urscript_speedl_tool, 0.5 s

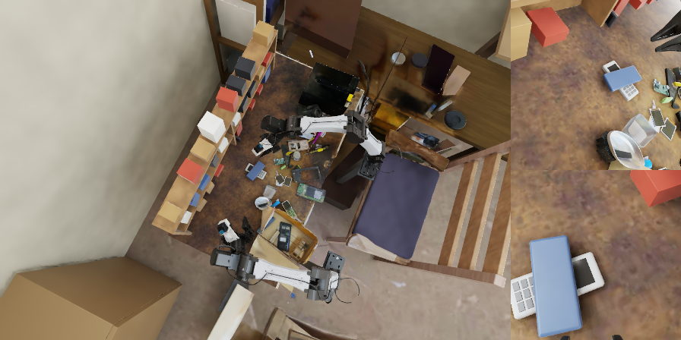R 22 1218 384, -56 72 -40, -63 -5 78, 25. L -73 1110 53, -6 53 85, 85 -42 33, 73. Camera 1325, 0 97 24, 100 0 0

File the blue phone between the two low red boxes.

speedl(in_tool([0.015, 0.006, 0.001, 0.10, -0.01, -0.13]), a=5) # right
rq_move(189) # right
speedl(in_tool([0.000, 0.000, 0.000, 0.00, 0.00, 0.00]), a=5) # left
rq_move(56) # left
